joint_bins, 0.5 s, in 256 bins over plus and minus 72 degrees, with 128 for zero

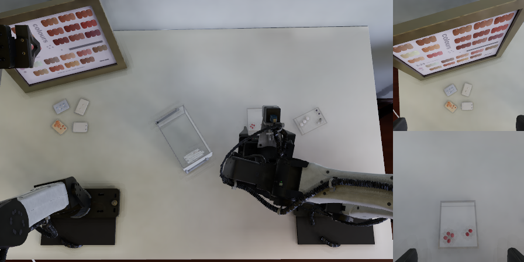R joints 77 74 28 -31 47 72, 166 -139 56, 75 -1 -66, -1 -100 0, 77. L joints 12 78 97 -84 7 12, 278 350 296, 44 -3 -90, -3 -100 1, 93. Camera 2 0 851, 20 2 -98, -1 -100 -3

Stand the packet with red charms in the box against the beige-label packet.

131 148 116 162 138 125 209 128 128 128 128 128 128 254
